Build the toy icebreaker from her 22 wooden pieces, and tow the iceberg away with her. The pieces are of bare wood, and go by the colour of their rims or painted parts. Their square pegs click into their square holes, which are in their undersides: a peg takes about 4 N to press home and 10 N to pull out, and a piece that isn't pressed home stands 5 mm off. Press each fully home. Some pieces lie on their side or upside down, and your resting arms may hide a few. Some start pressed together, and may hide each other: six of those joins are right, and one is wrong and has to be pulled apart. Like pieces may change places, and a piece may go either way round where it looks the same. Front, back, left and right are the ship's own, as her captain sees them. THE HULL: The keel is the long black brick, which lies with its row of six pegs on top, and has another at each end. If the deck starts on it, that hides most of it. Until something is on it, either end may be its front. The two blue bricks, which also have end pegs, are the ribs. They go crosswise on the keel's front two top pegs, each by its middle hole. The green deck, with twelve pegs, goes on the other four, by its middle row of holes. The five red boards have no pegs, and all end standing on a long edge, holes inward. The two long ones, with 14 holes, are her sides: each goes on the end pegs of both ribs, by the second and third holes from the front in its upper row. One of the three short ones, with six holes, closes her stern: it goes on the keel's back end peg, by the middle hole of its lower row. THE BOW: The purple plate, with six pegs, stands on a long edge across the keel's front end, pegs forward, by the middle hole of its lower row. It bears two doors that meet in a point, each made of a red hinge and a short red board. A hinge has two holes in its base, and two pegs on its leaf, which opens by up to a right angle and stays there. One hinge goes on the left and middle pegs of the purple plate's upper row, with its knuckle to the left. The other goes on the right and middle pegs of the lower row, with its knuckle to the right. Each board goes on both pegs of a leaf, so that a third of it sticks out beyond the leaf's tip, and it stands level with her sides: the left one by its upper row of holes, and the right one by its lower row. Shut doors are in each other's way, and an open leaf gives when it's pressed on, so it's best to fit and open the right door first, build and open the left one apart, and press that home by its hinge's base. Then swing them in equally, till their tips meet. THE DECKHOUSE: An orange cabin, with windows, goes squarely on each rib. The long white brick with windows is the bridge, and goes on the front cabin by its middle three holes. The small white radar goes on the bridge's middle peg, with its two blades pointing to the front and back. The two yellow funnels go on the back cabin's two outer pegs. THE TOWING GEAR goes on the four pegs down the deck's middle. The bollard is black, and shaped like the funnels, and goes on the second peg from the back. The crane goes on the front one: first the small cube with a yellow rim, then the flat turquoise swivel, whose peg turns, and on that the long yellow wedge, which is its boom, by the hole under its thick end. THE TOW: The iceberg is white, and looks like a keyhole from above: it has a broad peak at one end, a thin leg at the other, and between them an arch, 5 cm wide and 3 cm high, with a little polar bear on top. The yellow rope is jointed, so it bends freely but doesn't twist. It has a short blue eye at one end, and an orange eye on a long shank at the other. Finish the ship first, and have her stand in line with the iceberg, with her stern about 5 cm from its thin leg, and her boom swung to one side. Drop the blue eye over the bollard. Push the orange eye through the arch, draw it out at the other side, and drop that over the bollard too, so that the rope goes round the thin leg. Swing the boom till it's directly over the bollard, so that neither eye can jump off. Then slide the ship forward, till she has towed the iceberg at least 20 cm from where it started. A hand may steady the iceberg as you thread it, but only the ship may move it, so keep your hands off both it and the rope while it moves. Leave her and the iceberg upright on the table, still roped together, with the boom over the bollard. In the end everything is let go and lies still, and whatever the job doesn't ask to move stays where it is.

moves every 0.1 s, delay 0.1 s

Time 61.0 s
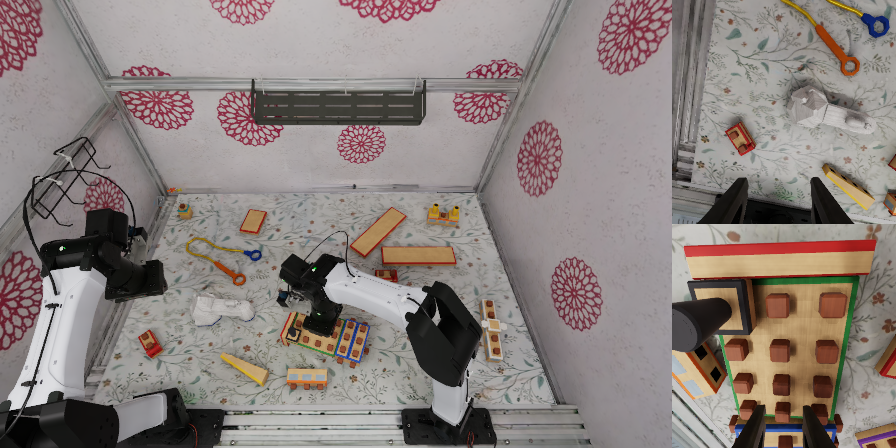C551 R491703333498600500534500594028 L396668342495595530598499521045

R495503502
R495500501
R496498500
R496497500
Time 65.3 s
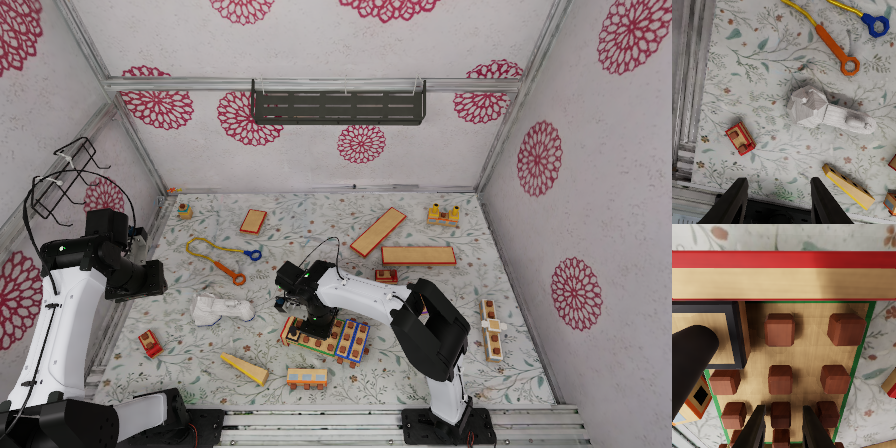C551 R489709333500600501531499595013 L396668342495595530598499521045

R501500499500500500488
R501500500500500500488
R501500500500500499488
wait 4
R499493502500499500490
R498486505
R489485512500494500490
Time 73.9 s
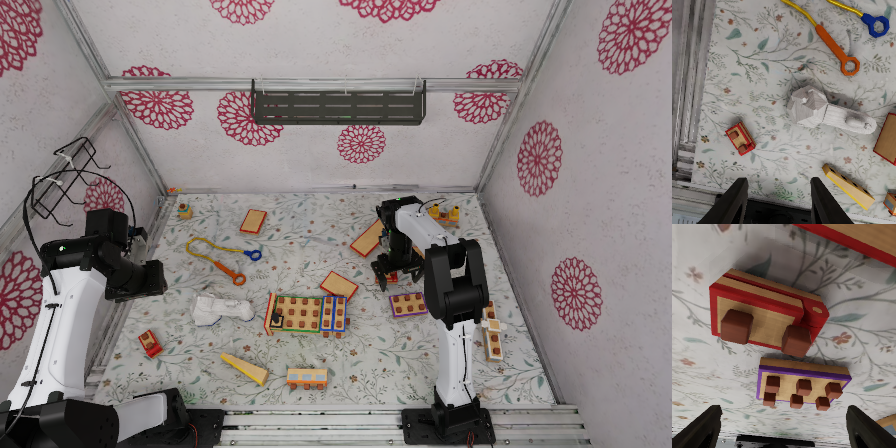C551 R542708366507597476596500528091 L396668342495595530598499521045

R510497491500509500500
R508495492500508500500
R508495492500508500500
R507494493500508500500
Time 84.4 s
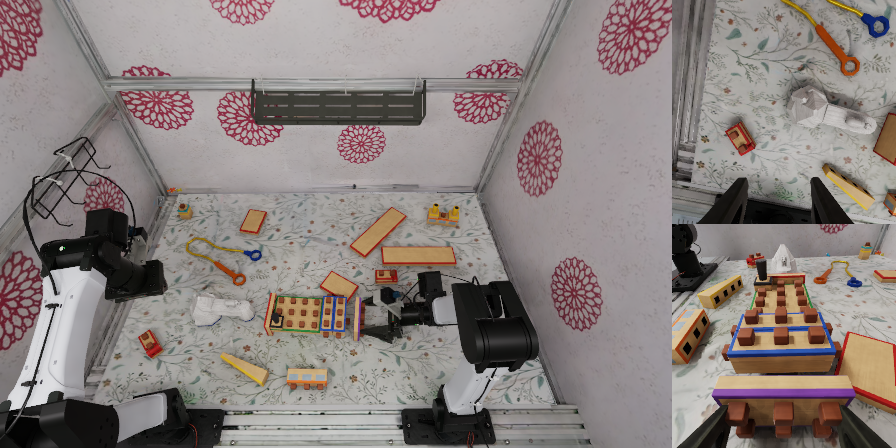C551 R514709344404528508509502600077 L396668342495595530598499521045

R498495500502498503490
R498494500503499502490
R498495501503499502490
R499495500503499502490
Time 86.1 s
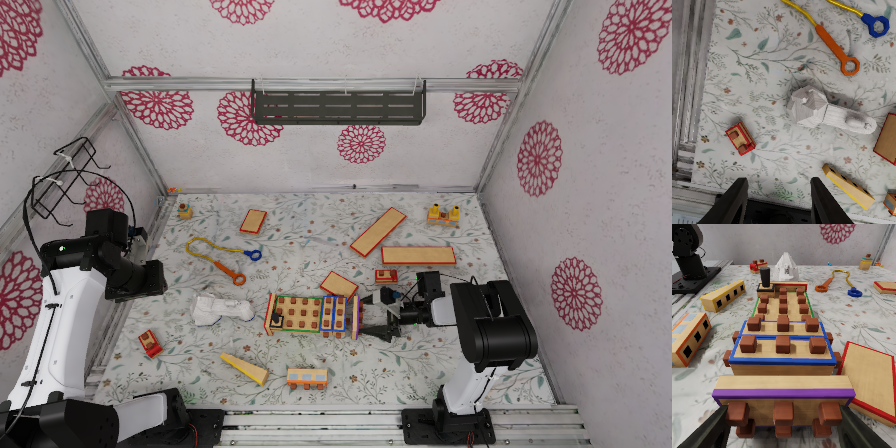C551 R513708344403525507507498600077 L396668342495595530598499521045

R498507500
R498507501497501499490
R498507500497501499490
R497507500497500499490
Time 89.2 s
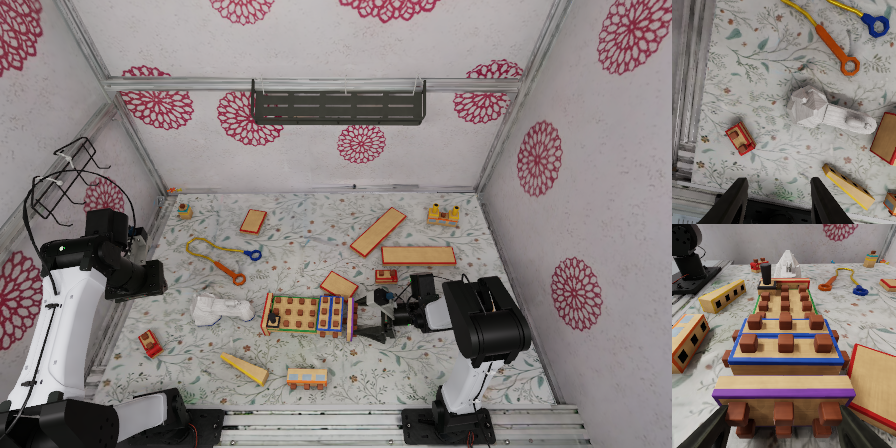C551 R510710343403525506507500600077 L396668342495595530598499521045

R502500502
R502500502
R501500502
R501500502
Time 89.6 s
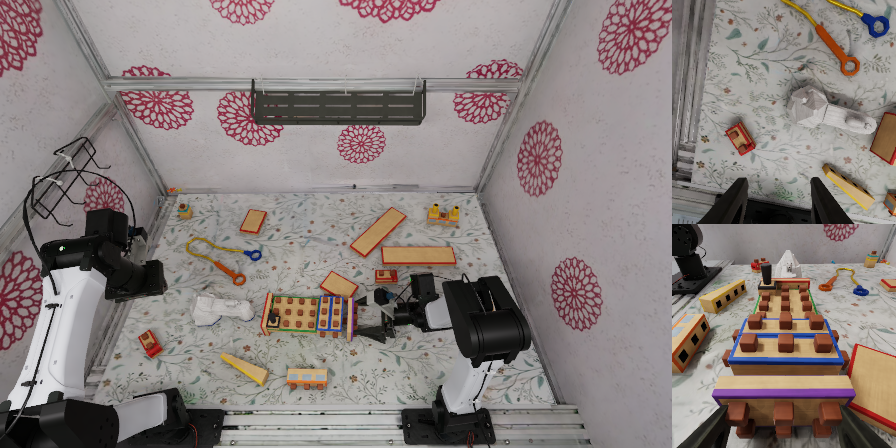C551 R510710344403525506506500600077 L396668342495595530598499521045

R501500502
R501500502
hold
hold
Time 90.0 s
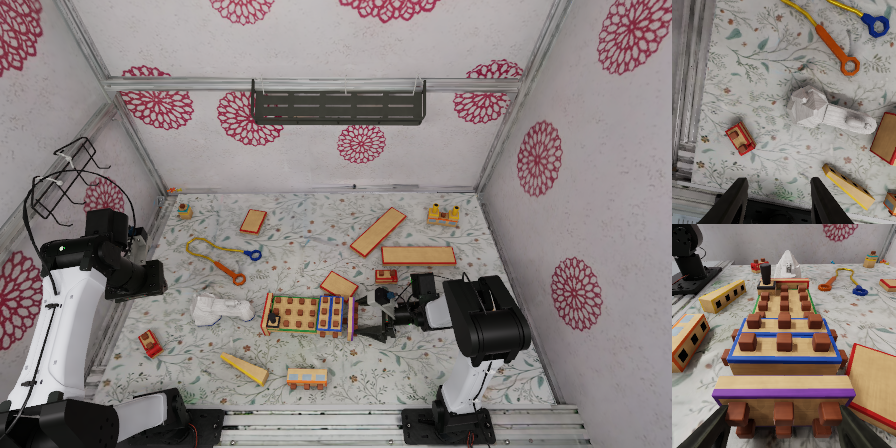C551 R510710344403525506506500600077 L396668342495595530598499521045

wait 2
R500500501
R498500501
R497501500
R497501499
R497501500
R496501499
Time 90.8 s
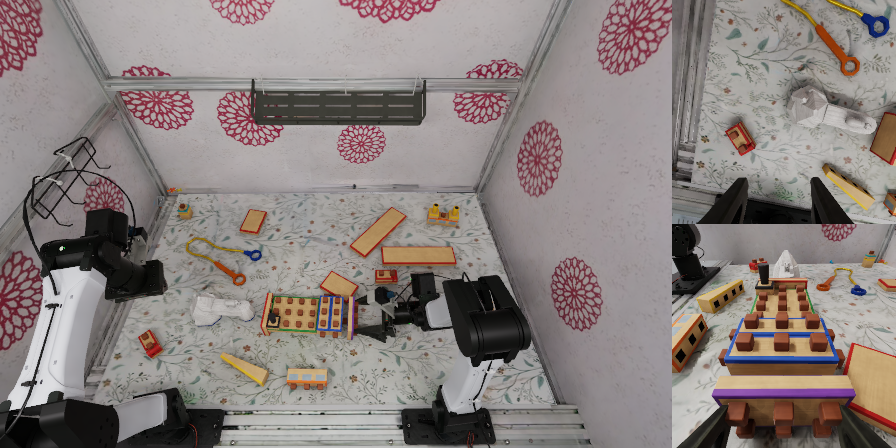C551 R510710345403525507507500600077 L396668342495595530598499521045

R495501498
R494501497
R493501496
R494501495
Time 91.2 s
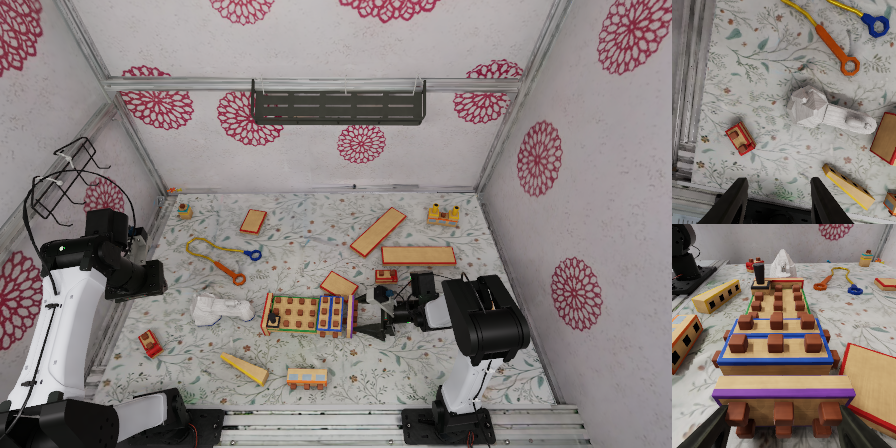C551 R510710346404526508508500600077 L396668342495595530598499521045

R495501494
R495501494
R495501494
R496501494
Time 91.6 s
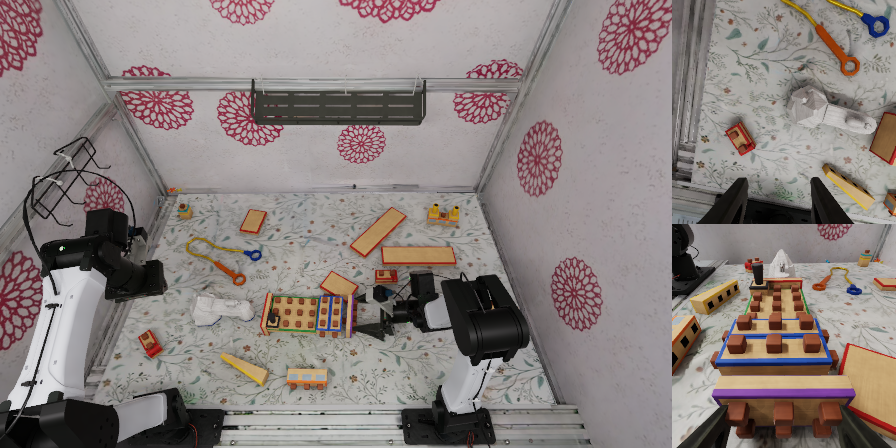C551 R509710346404526508509500600077 L396668342495595530598499521045

R496501494
R497501494
R498501495
R499501496
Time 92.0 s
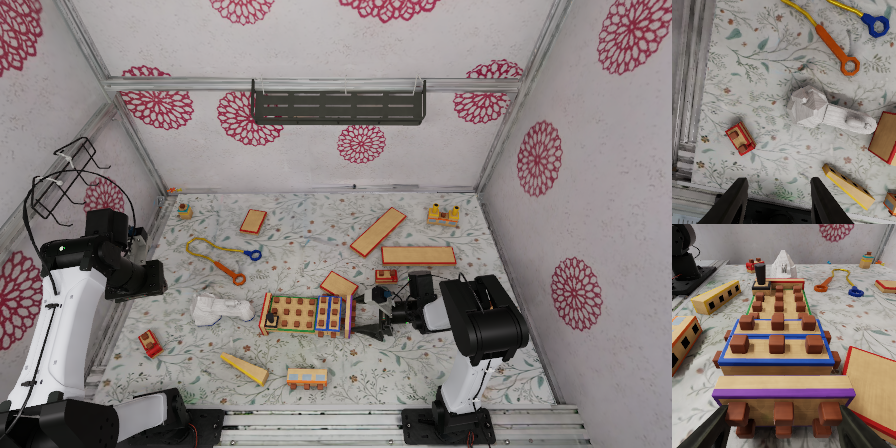C551 R508709345404525508508499600077 L396668342495595530598499521045

R500501497
R500501497
R500501497
R500501498
R500501498
R500501498
R500501498
R500501498
R500501498
R500501498
hold
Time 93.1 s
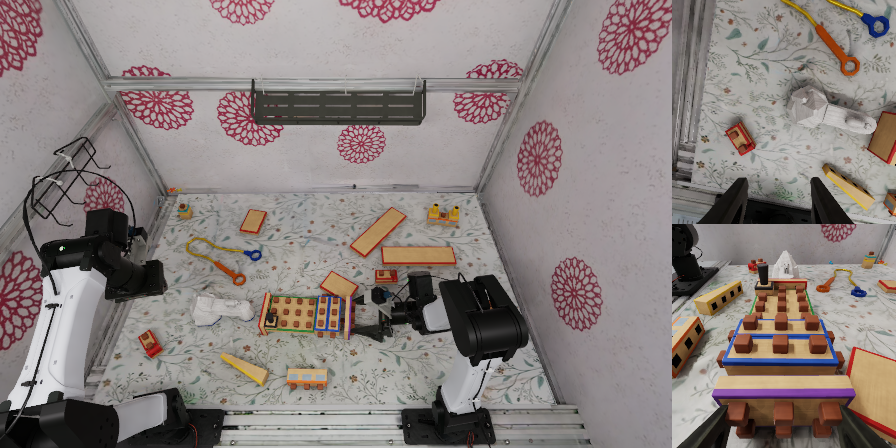C551 R508710344403525507507500600077 L396668342495595530598499521045

hold
R501500502
R501500502
R501500502
R502500502
R503500502
R503500502
R503500502
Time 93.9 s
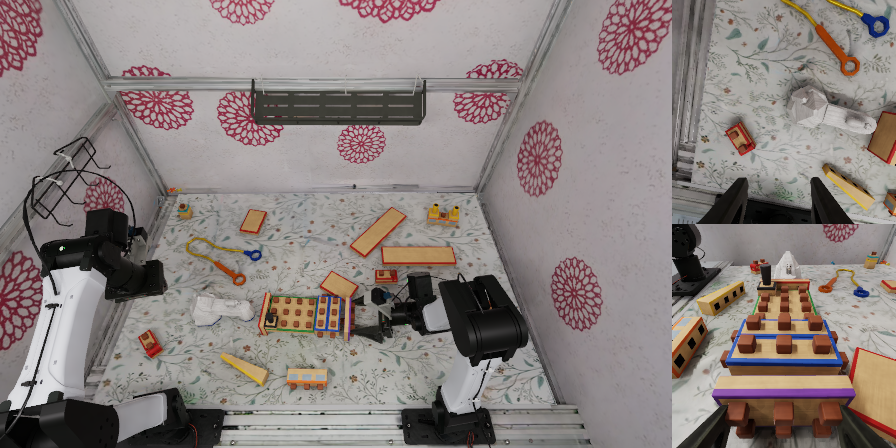C551 R508710344403525506506500600077 L396668342495595530598499521045

R503500503
R503500503
R503500503
R502500502
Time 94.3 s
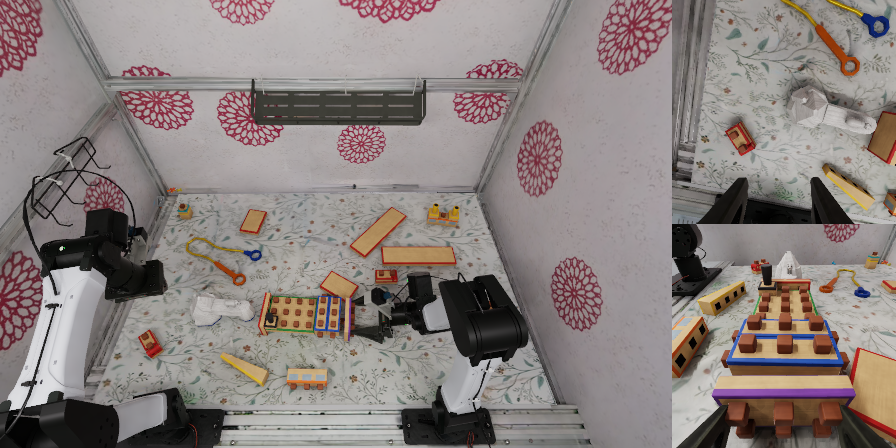C551 R508710344403525506506500600077 L396668342495595530598499521045

hold
hold
hold
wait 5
R499500501
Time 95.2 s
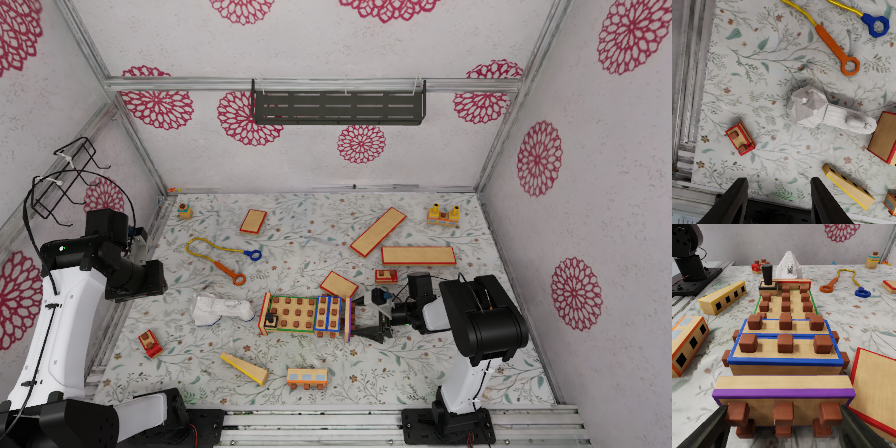C551 R508710344403525506506500600077 L396668342495595530598499521045

R497500500
R496500500
R495499501
R495499502
R495499502
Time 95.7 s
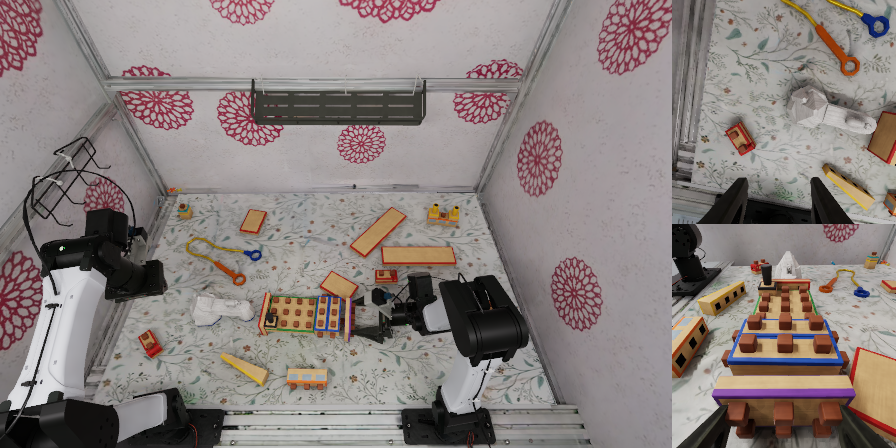C551 R508710344403525506506500600077 L396668342495595530598499521045

R495500501
R495500501
R495500501
R495500501
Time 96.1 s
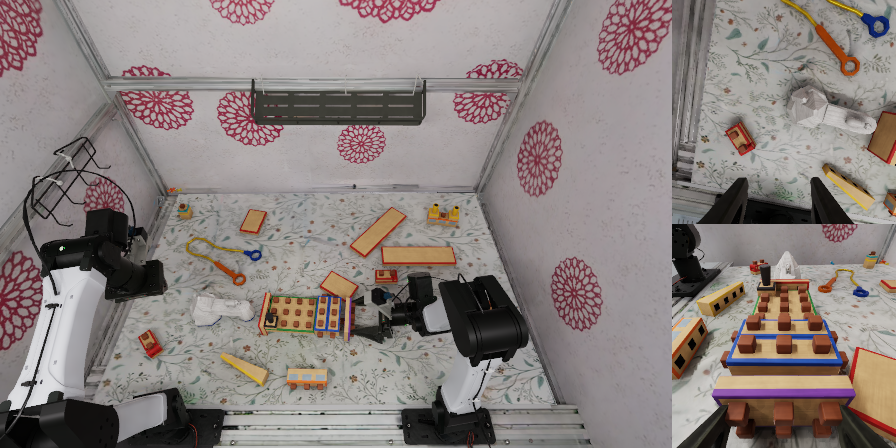C551 R508710344403525507507501600077 L396668342495595530598499521045

R496500500
R498500500
hold
hold
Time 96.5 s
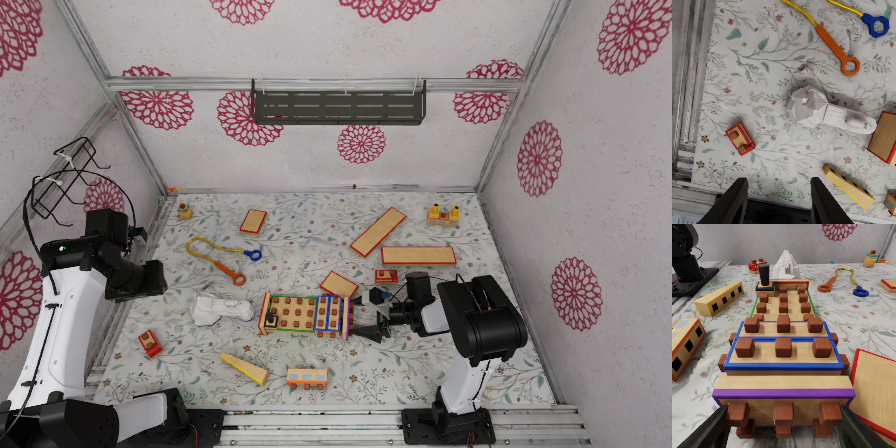C551 R507710344404525507507501600077 L396668342495595530598499521045

hold
R500500500501499500516
R500500500500499500516
R500500500500500500514
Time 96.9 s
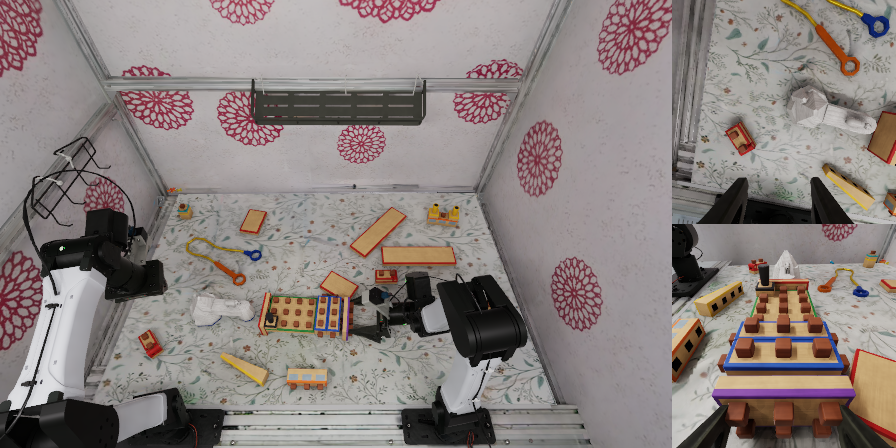C551 R507710344404526507508502600090 L396668342495595530598499521045

R499497500
R499495500503498502500
R499495500503498502500
R499495500503498502500
R499495500502498502500
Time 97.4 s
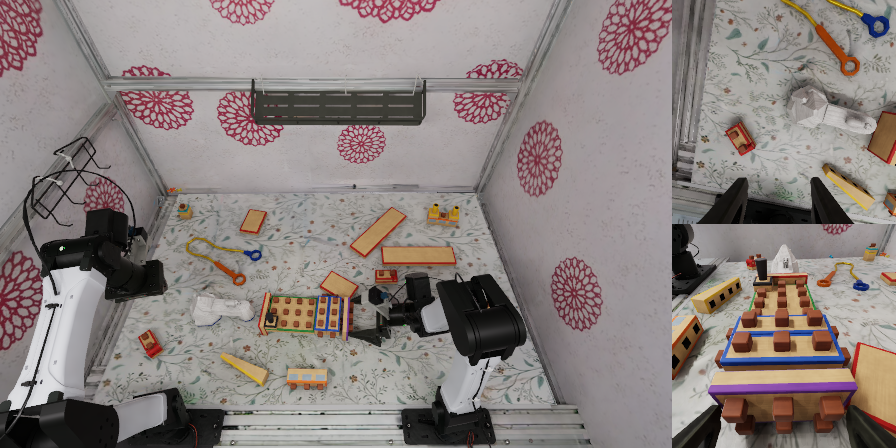C551 R507711344404527508508502600091 L396668342495595530598499521045

R499495500502498502500
R499496500
R499497500
R500498500
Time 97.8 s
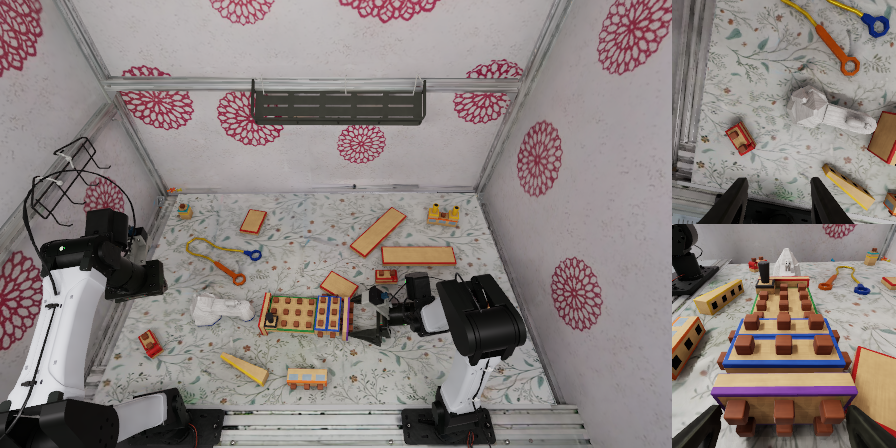C551 R507710344404526506507501600091 L396668342495595530598499521045

hold
hold
hold
hold
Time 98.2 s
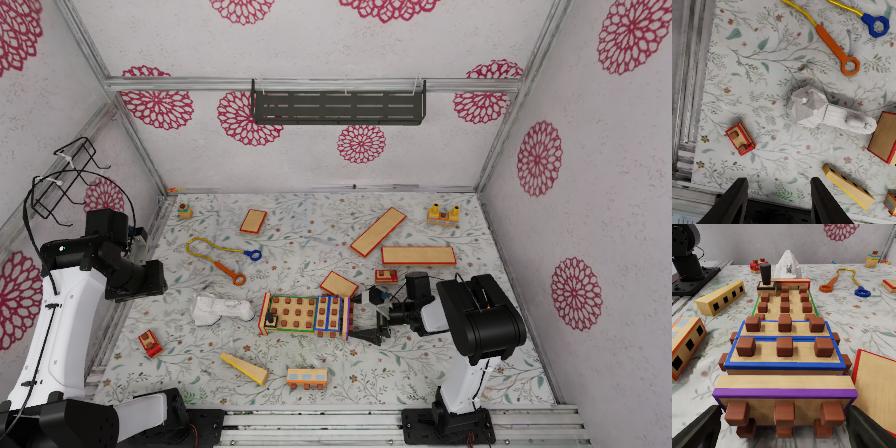C551 R507710344403525506506500600091 L396668342495595530598499521045

R508498501
R516497501
R522495500
R525493497
R519492489491501498500
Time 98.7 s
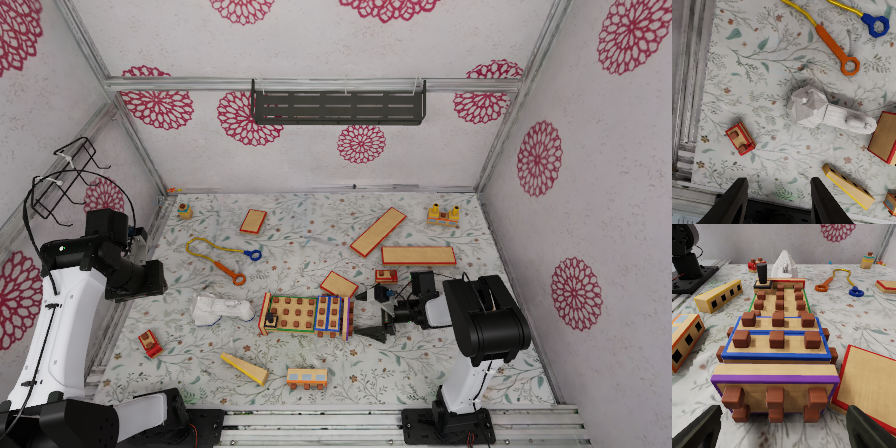C551 R511709346404525507507498600091 L396668342495595530598499521045

R513491483483503495500
R510490477476504493500
R510491478473506491500
R508495480471507489500
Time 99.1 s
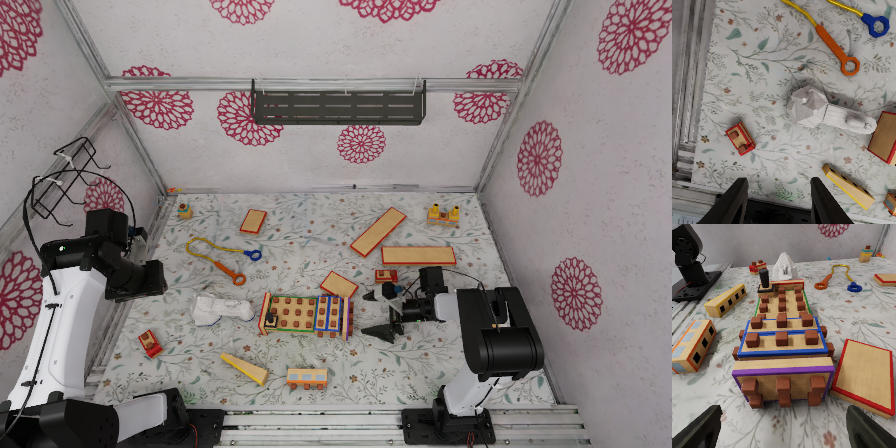C551 R515703343405529506509510599091 L396668342495595530598499521045

R507499480469508488500
R506501482468509488500
R506501483468510487500
R505501485469511487500
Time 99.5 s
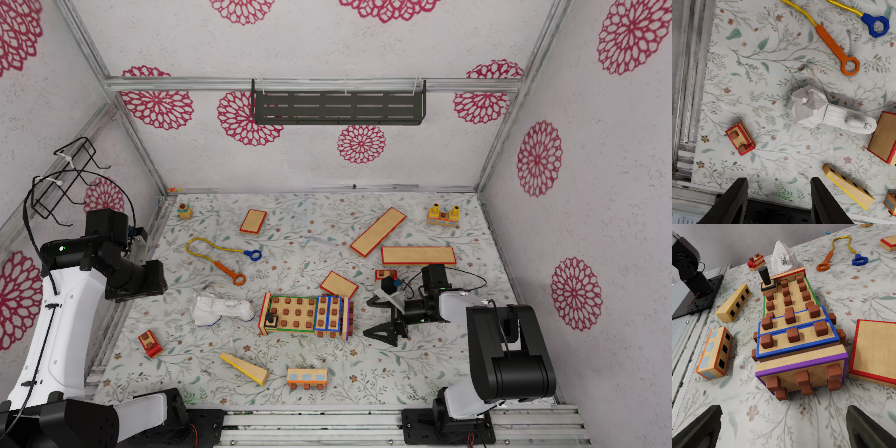C551 R517701339408539505518531593091 L396668342495595530598499521045

R504501485469511486500
R502502489470512486500
R501504492470513486500
R501504495471514486500
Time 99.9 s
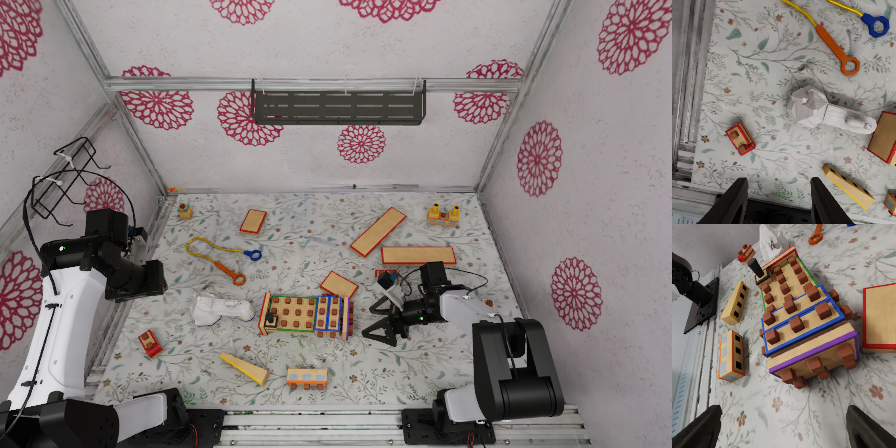C551 R516700336413549502530550581091 L396668342495595530598499521045

R501504496472515486500
R501502498474517486500
R501501498475518486500
R501501500476519486500
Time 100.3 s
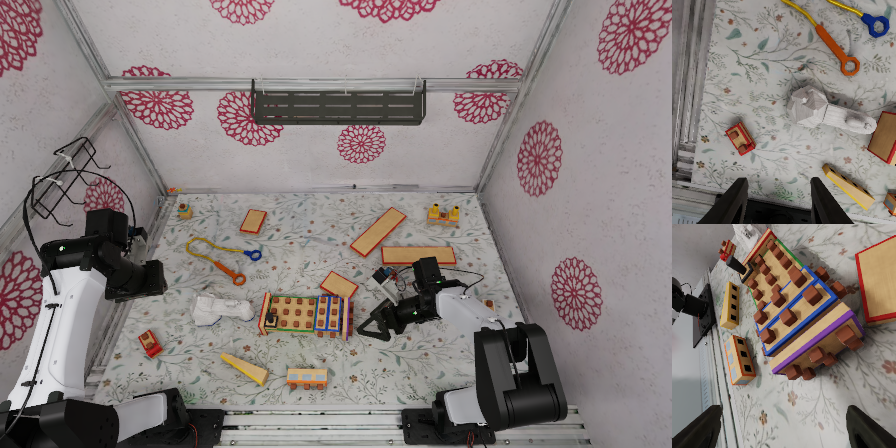C551 R515700335418558500545564563091 L396668342495595530598499521045

R500502503477520486500
R499504506478521486500
R498505508478521486500
R497505510480522486500
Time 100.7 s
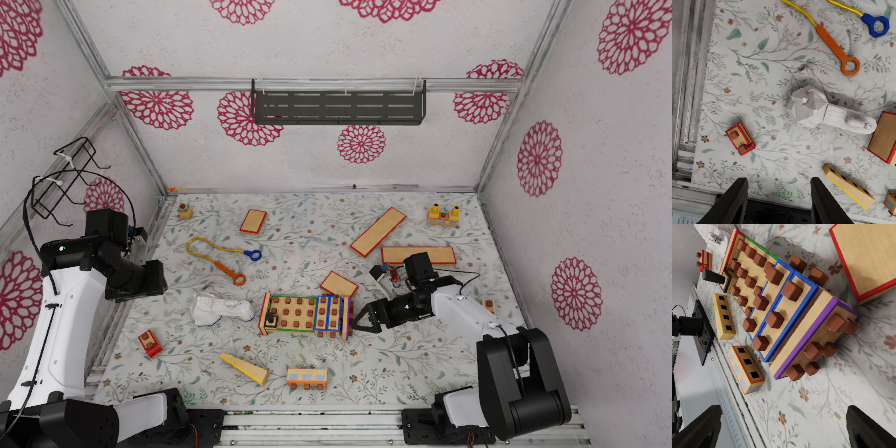C551 R513700336425566500560569541091 L396668342495595530598499521045

R497505512480523486500
R494510514480524486500
R492513517481524487500
R495512515486520489500
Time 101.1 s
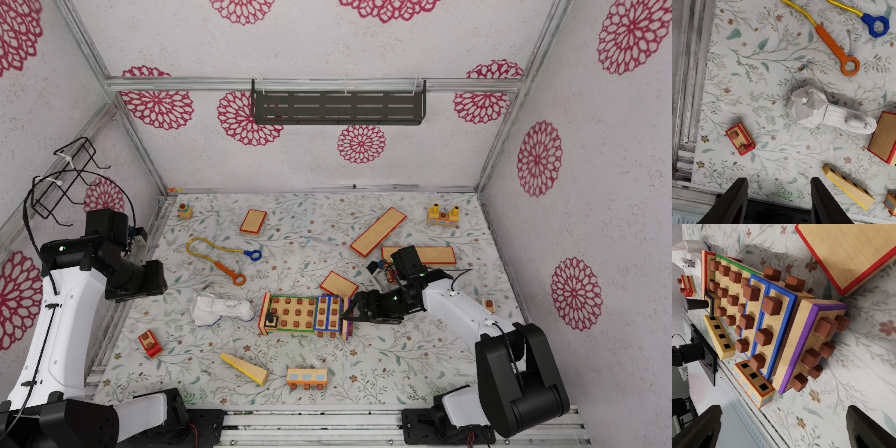C551 R510700339432573499572567516091 L396668342495595530598499521045

R495512514491516492500
R496511513495513494500
R494511512497510495500
R494511512499508495500
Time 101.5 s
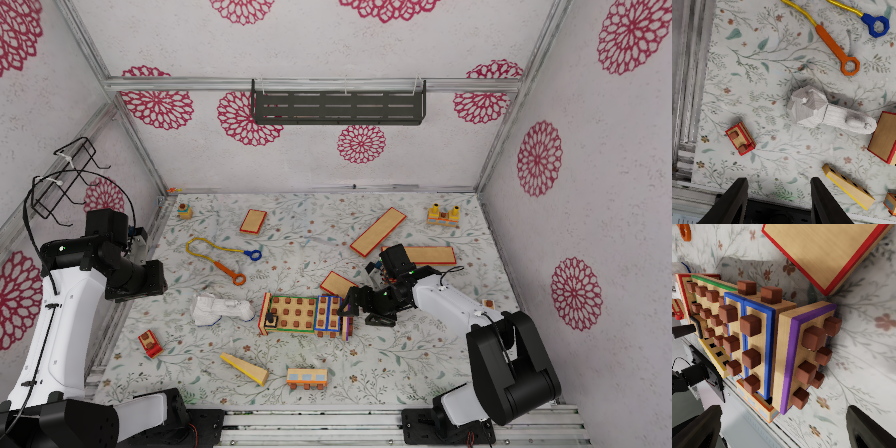C551 R507703340436577499577564502091 L396668342495595530598499521045

R495510511499507495500
R495509511500507496500
R495508511500507496500
R495507511500506496500
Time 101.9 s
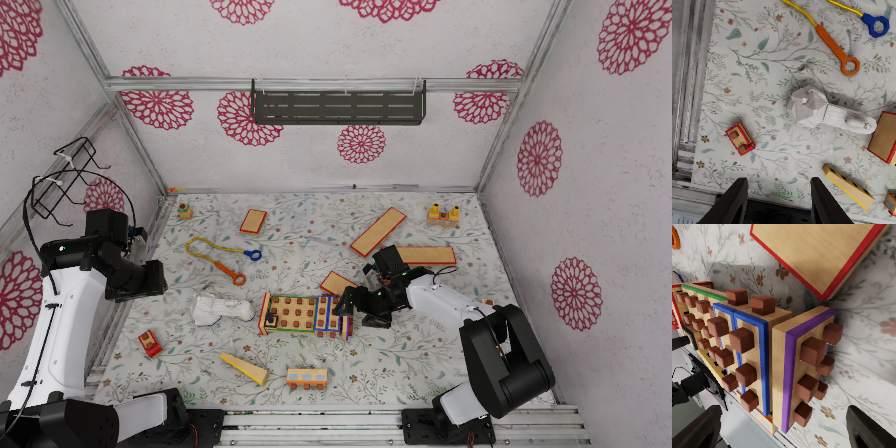C551 R506705341437578500578563498091 L396668342495595530598499521045

R498506510501505496500
R500505510501504497500
R501503509502504497500
R501503508502503497500
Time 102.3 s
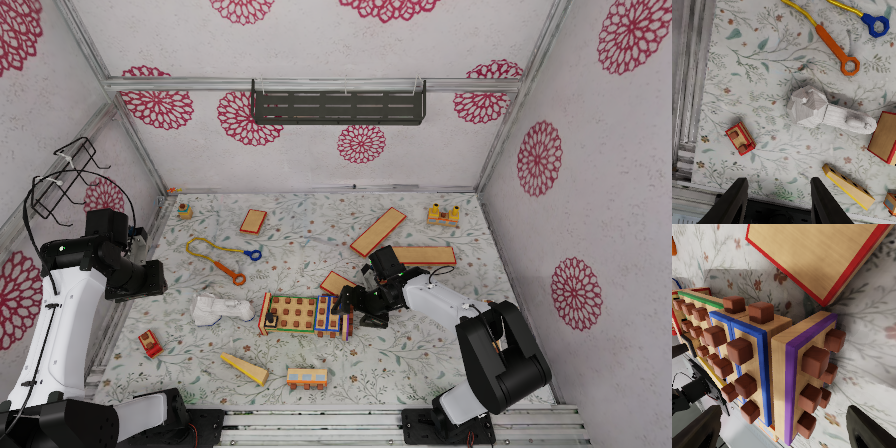C551 R504706342438578500578562495091 L396668342495595530598499521045

R501503508502503497500
R501503507502503498500
R501502506502502498500
R501501504
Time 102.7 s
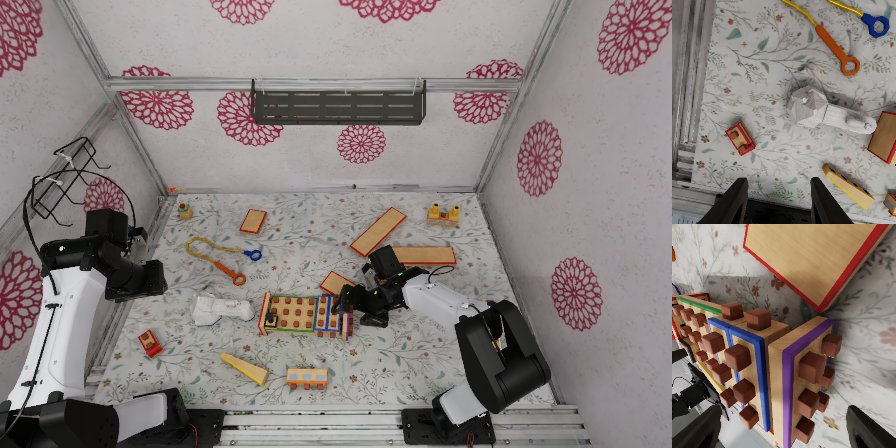C551 R505707343439579503579561494091 L396668342495595530598499521045

R500501502
hold
hold
hold
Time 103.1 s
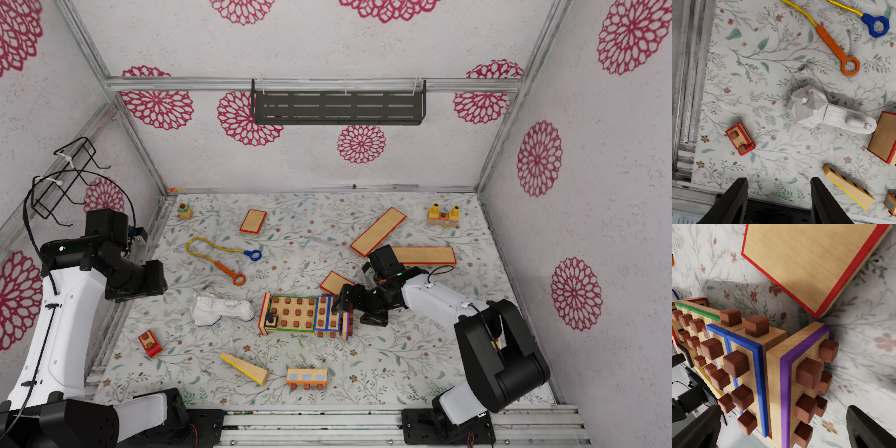C551 R505707344440580504580560494091 L396668342495595530598499521045

hold
R497503500
R495506500
R494508500
R494509500
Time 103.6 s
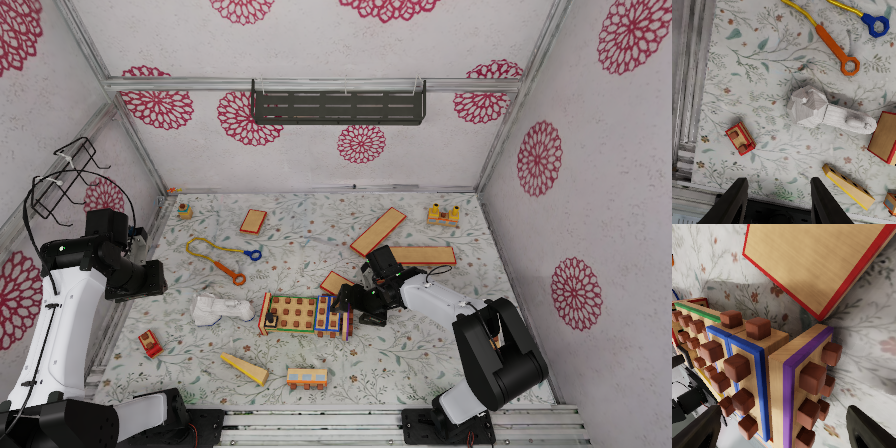C551 R504708344440580503580560495091 L396668342495595530598499521045

R495509499
R496510498
R497510498
R499509497
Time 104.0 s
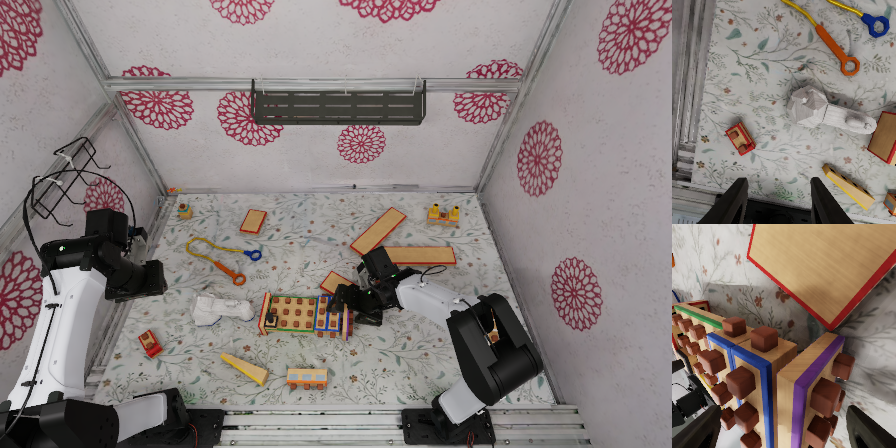C551 R501709345439579504579561496091 L396668342495595530598499521045

R501509496
R503507495
R503507494
R503507494
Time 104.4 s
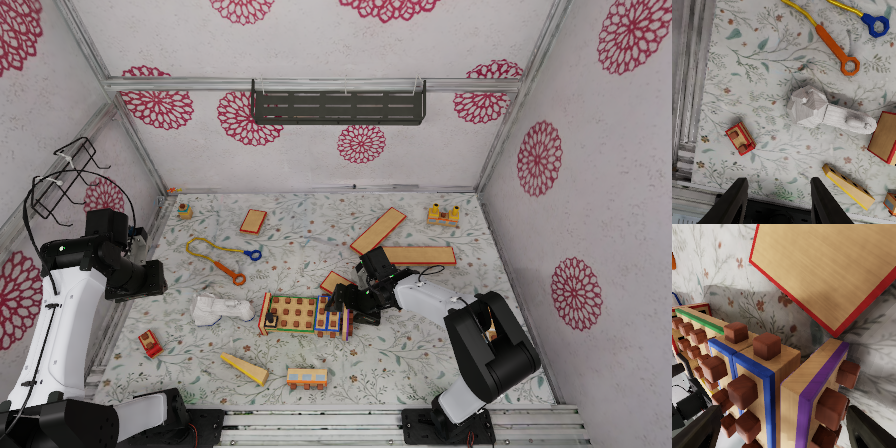C551 R500709345439579505579561496091 L396668342495595530598499521045

R503507494
R503506494
R502504496
R501502498
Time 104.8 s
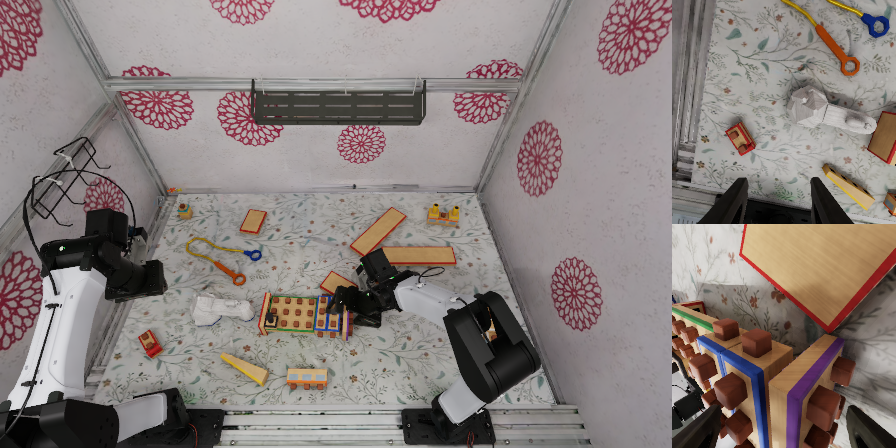C551 R501711344440580504579561494091 L396668342495595530598499521045

hold
hold
R500500500500500500493
R500500500500500500493
R500500500500500500486
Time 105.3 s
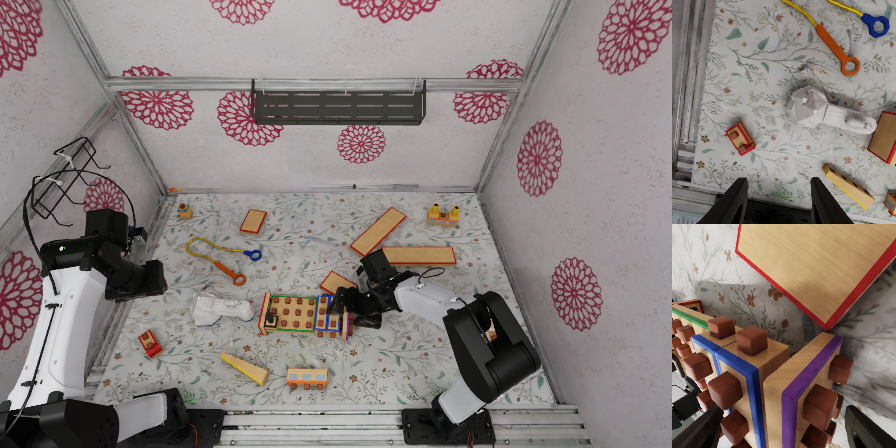C551 R501711344440580504580560494087 L396668342495595530598499521045

R500500500500500500486
R500500500500500500486
R501501499499500500486
R502501500499500500486
